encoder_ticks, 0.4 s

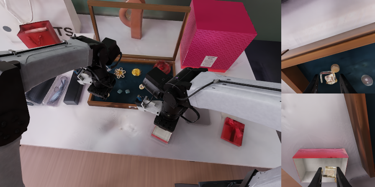R joints 41 101 66 -55 0 -19, 233 -110 40, 0 1 -100, 86 -50 0, 25. L joints -28 126 97 -61 0 -93, 370 113 21, 0 0 -100, 90 -43 0, 38. Camera 55 -1 553, 51 -5 -86, -5 -100 3
2511,3197,2797,1425,2048,1826,25,1728,3482,3153,1352,2049,991,38

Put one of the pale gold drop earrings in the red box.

2509,3227,2777,1470,2047,1831,22,1728,3484,3152,1350,2049,991,38
